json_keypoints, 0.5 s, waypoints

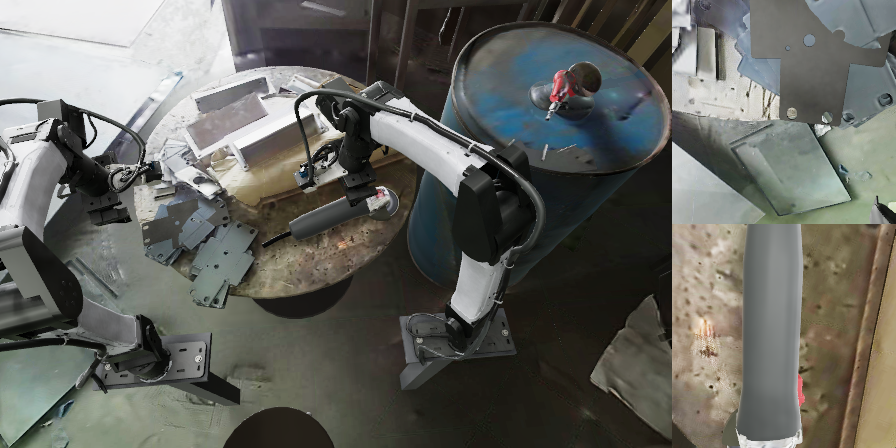R 303 -95 163, 11 18 -98, 93 34 17, 91. L 306 366 164, 24 1 -97, -94 -25 -23, 91. Camera -178 -44 848, 49 -3 -87, -8 -100 -1
{"right": {"points": [289.4, -115.8, 280.8, 251.5, -113.5, 154.2, 354.0, -75.7, 172.7]}, "left": {"points": [277.0, 365.3, 281.0, 253.3, 352.6, 151.6, 357.8, 379.9, 177.4]}}

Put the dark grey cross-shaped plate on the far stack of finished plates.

{"right": {"points": [288.0, -118.9, 277.3, 249.5, -120.1, 150.7, 353.2, -82.3, 168.1]}, "left": {"points": [274.6, 364.9, 279.5, 249.1, 351.9, 150.3, 354.7, 379.2, 175.1]}}
